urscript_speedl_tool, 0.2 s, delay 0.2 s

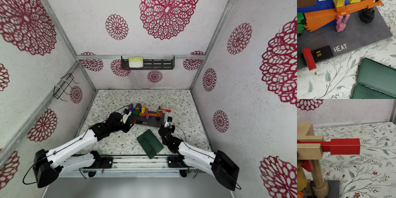R 149 721 383, 18 20 96, 98 1 -18, 0. L -131 702 343, 55 68 49, 79 -24 -56, 28. Camera 887, 0 77 64, 100 0 0

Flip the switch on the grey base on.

speedl(in_tool([0.000, 0.000, 0.000, 0.00, 0.00, 0.00]), a=5) # right
rq_move(255) # right
speedl(in_tool([-0.041, -0.036, 0.041, 0.14, 0.07, -0.23]), a=5) # left
rq_move(173) # left
